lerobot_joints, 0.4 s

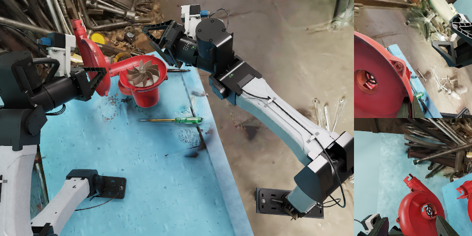R joints 44 109 95 3 -21 82, 380 129 334, 41 90 -17, -1 -19 -98, 55. L joints 4 59 70 -50 35 -13, 283 243 326, 67 -54 -52, -23 -81 54, 5. Camera 46 12 881, 24 6 -97, 8 -100 -4
{"right_j1.pos": 43.6, "right_j2.pos": 109.4, "right_j3.pos": 95.2, "right_j4.pos": 3.4, "right_j5.pos": -21.4, "right_j6.pos": 81.8, "right_grip.pos": 60, "left_j1.pos": 3.7, "left_j2.pos": 59.1, "left_j3.pos": 69.6, "left_j4.pos": -50.0, "left_j5.pos": 35.4, "left_j6.pos": -13.3, "left_grip.pos": 5}

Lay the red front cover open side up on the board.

{"right_j1.pos": 40.9, "right_j2.pos": 110.3, "right_j3.pos": 93.8, "right_j4.pos": -0.9, "right_j5.pos": -28.6, "right_j6.pos": 66.7, "right_grip.pos": 61, "left_j1.pos": 14.1, "left_j2.pos": 69.3, "left_j3.pos": 84.1, "left_j4.pos": -71.3, "left_j5.pos": 37.7, "left_j6.pos": 28.8, "left_grip.pos": 0}
